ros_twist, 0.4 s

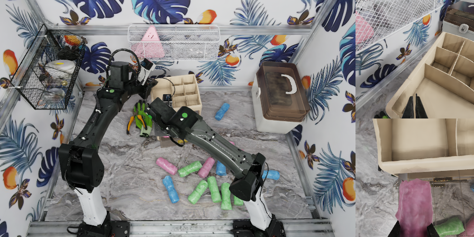R 346 63 248, 54 17 -83, 12 -99 -12, 26. L 532 113 296, 63 -65 -43, -73 -69 -3, 5. Camera -86 26 944, 56 -1 -83, -1 -100 1

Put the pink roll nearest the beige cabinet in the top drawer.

right_twist: {linear: {x: 0.012, y: 0.000, z: -0.022}, angular: {x: 0.01, y: 0.00, z: 0.00}}
right_gripper: {position: 0.021}
left_twist: {linear: {x: 0.000, y: 0.000, z: 0.000}, angular: {x: 0.00, y: 0.00, z: 0.00}}
left_gripper: {position: 0.005}
